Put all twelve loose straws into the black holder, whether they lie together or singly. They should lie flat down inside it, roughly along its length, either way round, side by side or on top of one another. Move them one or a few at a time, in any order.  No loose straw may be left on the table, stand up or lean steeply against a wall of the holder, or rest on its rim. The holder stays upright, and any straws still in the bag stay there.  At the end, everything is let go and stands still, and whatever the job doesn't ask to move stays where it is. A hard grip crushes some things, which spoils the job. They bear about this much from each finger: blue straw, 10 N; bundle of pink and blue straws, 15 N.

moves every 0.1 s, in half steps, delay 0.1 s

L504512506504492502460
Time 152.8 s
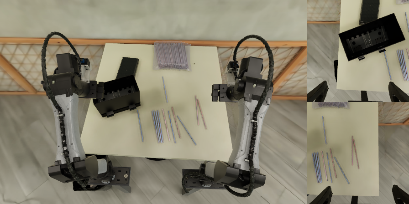C560 R571662353500587549600501497093 L436662359502587549600500497093

L511524511508484503460
L539558505510476503461
L562576501514470501482
L584588495516470499490
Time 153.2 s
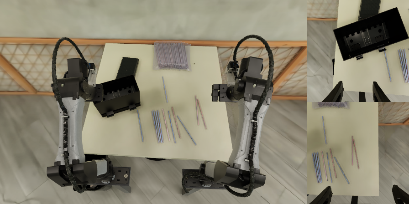C560 R571662353500587549600501497093 L441671359499589546600501500042

L588588499518466496500
L593588506520464494500
L595592510519464490500
L596596514519466488500
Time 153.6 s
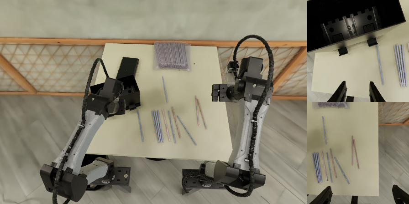C560 R571662353500587549600501497093 L459690354496589546600502504037

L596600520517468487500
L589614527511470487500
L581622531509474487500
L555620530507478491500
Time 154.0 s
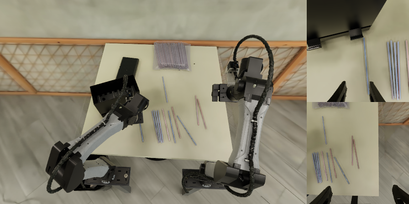C560 R571662353500587549600501497093 L475710352495589545599500511037

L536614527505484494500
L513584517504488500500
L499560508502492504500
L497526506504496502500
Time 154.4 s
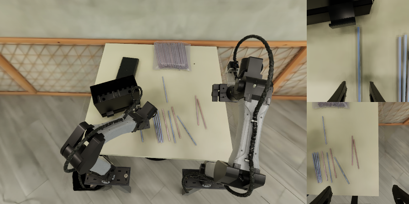C560 R571662353500587549600501497093 L479730353492591541598501517037

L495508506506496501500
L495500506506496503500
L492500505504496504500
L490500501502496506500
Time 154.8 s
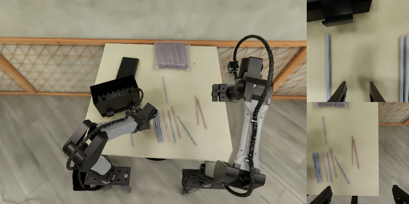C560 R571662353500587549600501497093 L480732353493590542598500518037

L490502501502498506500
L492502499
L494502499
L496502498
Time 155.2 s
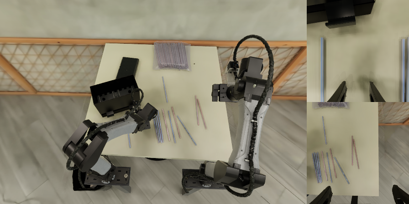C560 R571662353500587549600501497093 L479732354491590543598501519037

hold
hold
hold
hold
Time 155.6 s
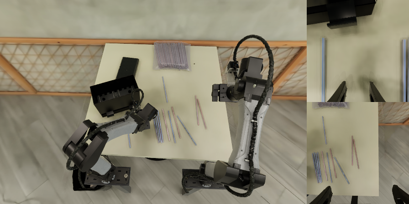C560 R571662353500587549600501497093 L479732354490590543598502519037

L481498492500498498500
L463494485502494498500
L437488471500496498500
L425476466
L433490470502504498500
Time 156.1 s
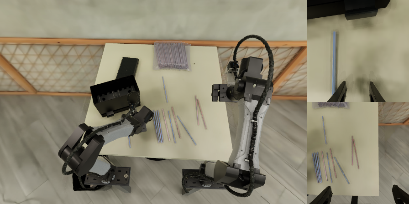C560 R571662353500587549600501497093 L472733350488590543598503522037

L451512472498510498500
L481526484496512498500
L502524498498510494500
L517512511503508490500
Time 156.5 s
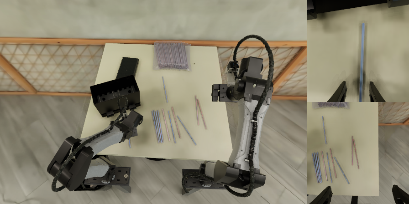C560 R571662353500587549600501497093 L462735345486590542598505521037

L517510515505506490500
L513514509503504492500
L508516503499504494500
L508510503499504494500
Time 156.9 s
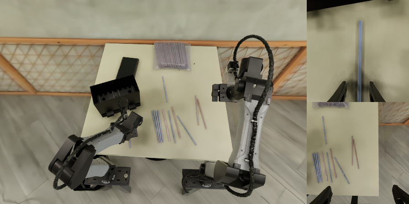C560 R571662353500587549600501497093 L463737345488589543598504520037

L508506501499504494500
L506506498498504494500
L506506498498504496500
L504506496496504496500
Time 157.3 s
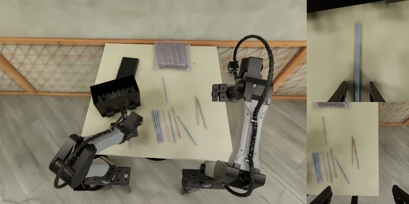C560 R571662353500587549600501497093 L464737346489589544598503520037

L504506496496502496500
L504506496496502496500
L503506494
L503506494
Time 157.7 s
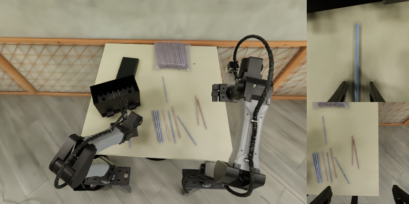C560 R571662353500587549600501497093 L464737347490589544598502519036

L501506494
L501506494496502498471
L501506494496502498471
L497506492496500502486
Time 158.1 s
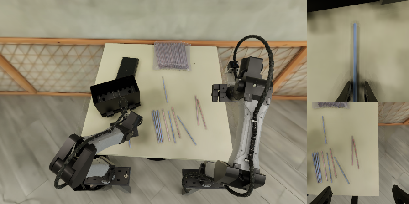C560 R571662353500587549600501497093 L464738347491589545598501519014

L497506492
L497506492
L499506492
L513474509507496491500
L526442528518490480500
L517412513517498487500
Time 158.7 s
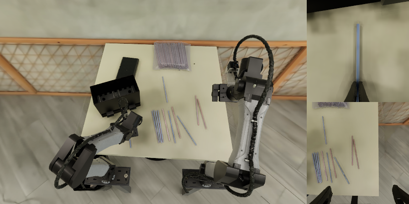C560 R571662353500587549600501497093 L464737347491589544598500519006

L504384500514506497500
L493382493511538513500
L483400483505570532500
L479414486502602544500
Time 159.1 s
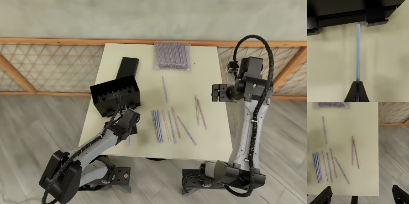C560 R571662353500587549600501497093 L465724346497586550599497511006

L484410499500622548500
L494388527506638544500
L504374544511652537500
L494368571515640531500
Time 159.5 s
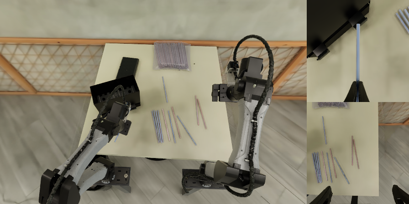C560 R571662353500587549600501497093 L460712347506588547591515461006

L488368591518626525500
L480378618519608516500
L479392628521594510500
L477422630516578503500
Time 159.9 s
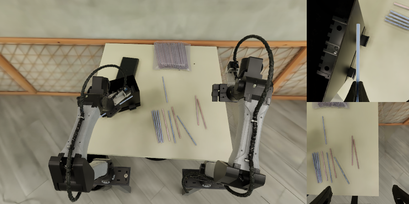C560 R571662353500587549600501497093 L454695364520588542557524422006

L477446626514562499500
L484464598512542497500
L490470571510526495500
L501468534510516495500
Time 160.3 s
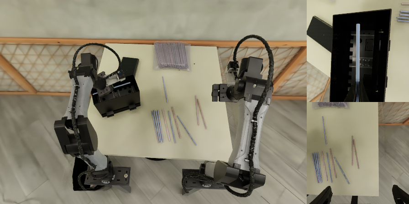C560 R571662353500587549600501497093 L448691384530588537535525410006

L505464518510510497500
L507468507510506497500
L507468507510504497500
L507468511510502497500
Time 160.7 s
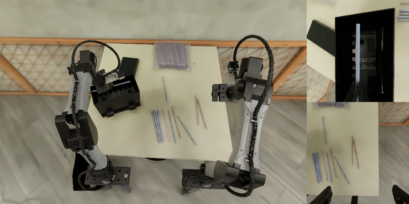C560 R571662353500587549600501497093 L448691386533588535531525408006

L507468511510502497500
L505472510510502497500
L504482506506502498500
L502490502
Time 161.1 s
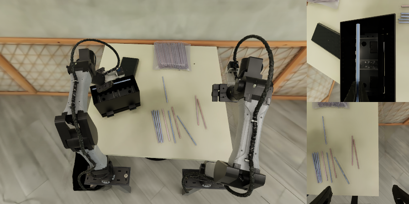C560 R571662353500587549600501497093 L448688388534586537531527409006

L500490502
L500494500
hold
hold
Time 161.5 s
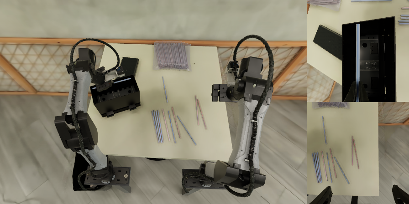C560 R571662353500587549600501497093 L449687388535586538531528409006

hold
L500516498496500498500
L500534500492500497500
L500566500481502494500
L500600500471502490500
L500622500465502489500
L500626496463500489500
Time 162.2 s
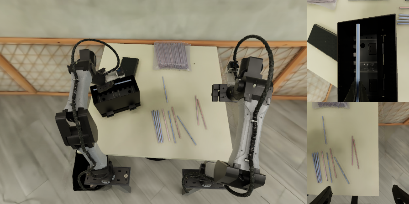C560 R571662353500587549600501497093 L449693388537587532531522407006

L500600496471500490500
L500576496479500492500
L501564494483500493500
L501562492481500494500
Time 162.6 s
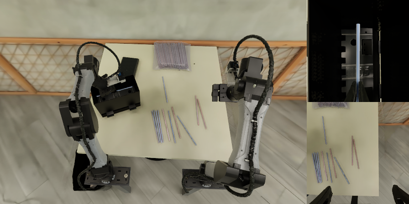C560 R571662353500587549600501497093 L449706388541589521531508405006

L503562490482500496500
L501560490482500496500
L501546490486500497512
L501536490490500497512
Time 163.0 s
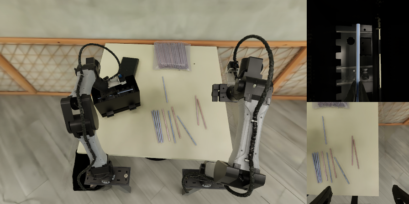C560 R571662353500587549600501497093 L449711388542589516531502405008

L501530490490500497507
L501528490492500497500
L499528490492500497500
L499528490492500499500
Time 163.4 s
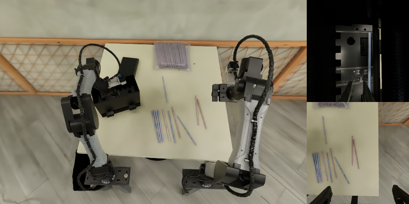C560 R571662353500587549600501497093 L449712388543589516531502405017

L499526492492500499500
L501518494494500499500
L500508498
hold
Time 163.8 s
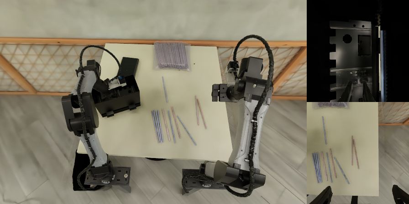C560 R571662353500587549600501497093 L449715387543589513531499405017

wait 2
L500484500504500502500
L498470502508500505500
L498450504515500507500
L496432504521500508500
L494392504533498513500
L494364504542496519500
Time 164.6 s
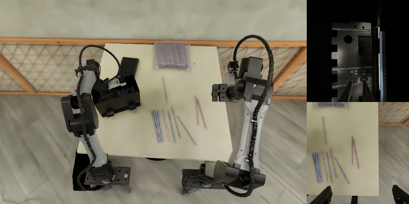C560 R571662353500587549600501497093 L449712388543589516531502405017

L492342503546486522500
L488338501544474522500
L512360471529440516537
L533382445519410506537
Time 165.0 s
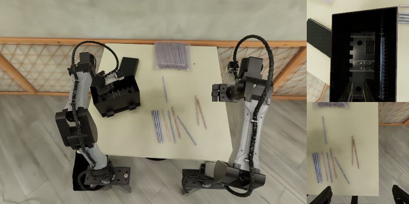C560 R571662353500587549600501497093 L448692387535587535536522410026

L566434420509394493520
L575474413505386486500
L578522423502386478500
L577544437504386474500
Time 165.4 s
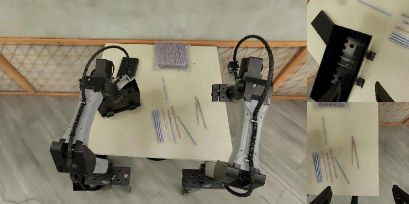C560 R571662353500587549600501497093 L464684371520587546566523429054

L576562451507386469500
L579564461511388467500
L580570475515390465500
L583578485515392465500
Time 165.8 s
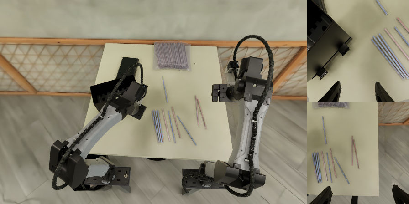C560 R571662353500587549600501497093 L481700356508590544591512460054

L580598499511398467500
L579608509510402471500
L560604519512424479500
L544594526515444485500
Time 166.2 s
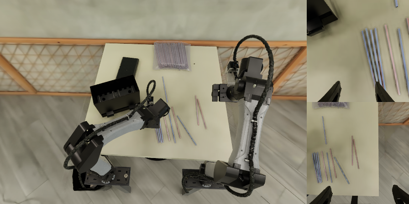C560 R571662353500587549600501497093 L494720350497592539600504500054

L518564523515466493500
L504540520516480501500
L500510520516490503500
L498494520516494503500
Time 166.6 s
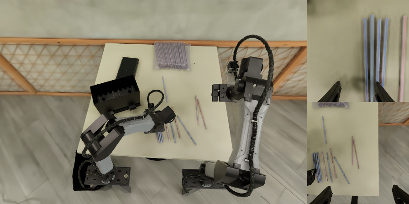C560 R571662353500587549600501497093 L497734350493593536599502515054

L498488520516494503500
L495486516516494505500
L493488517514494505500
L491488515514496505500
